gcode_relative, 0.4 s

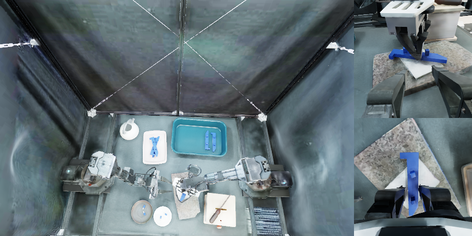R -74 -53 45, 1 -3 -100, -41 -91 3, 19. L -60 34 70, -14 -97 -18, -99 14 0, 34. Camera -219 19 1258, 45 -1 -89, 2 -100 2

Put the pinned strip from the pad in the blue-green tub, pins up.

T1 G91 G1 X39.3 Y-11.8 Z59.9 A0.1 B0.0 C0.0 S0.0
T2 G91 G1 X0.0 Y0.0 Z0.0 A0.0 B0.0 C0.0 S34.0
